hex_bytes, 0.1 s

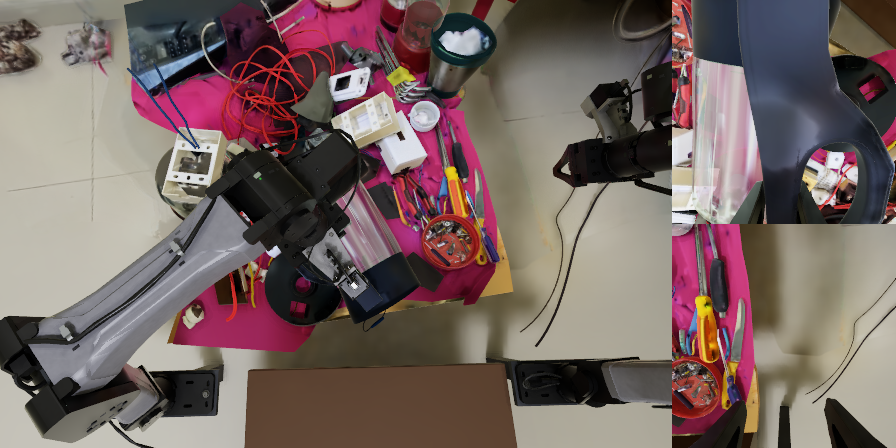R 421 542 265, -3 96 29, 99 0 11, 59. L -15 545 135, 21 98 3, -77 18 -62, 23. Camera 730, 1 96 29, 100 -1 0

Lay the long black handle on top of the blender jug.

8008008008008008005A280876D8018307F1839DFC
